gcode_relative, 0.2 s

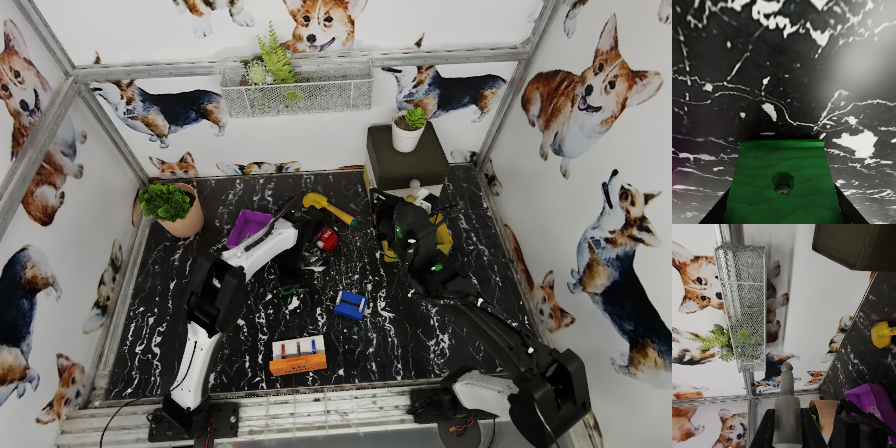R 387 -138 324, 95 27 -16, -13 -11 -99, 17. L 334 97 41, -7 25 -97, -96 -27 0, 58. Camera -110 -26 954, 56 -3 -83, -6 -100 -1

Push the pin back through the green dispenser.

T1 G91 G1 X-1.7 Y3.0 Z-2.3 A-0.1 B0.1 C1.0 S2.8
T2 G91 G1 X-0.7 Y0.1 Z3.1 A-0.1 B0.1 C0.2 S44.6
